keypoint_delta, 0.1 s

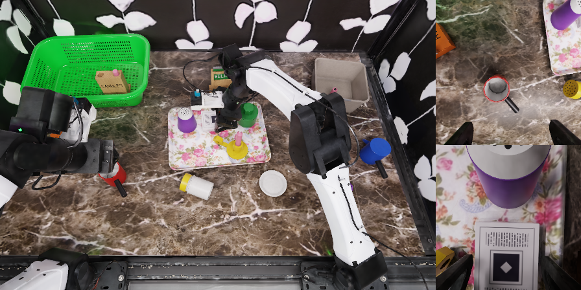R 2 694 445, -42 91 -5, -11 1 99, 75. L -263 542 243, 8 92 38, 100 -7 -4, 80. Camera 719, 1 89 45, 100 -1 0

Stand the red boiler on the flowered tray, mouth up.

R511481501501501504502501495 L492533512504510473496505490
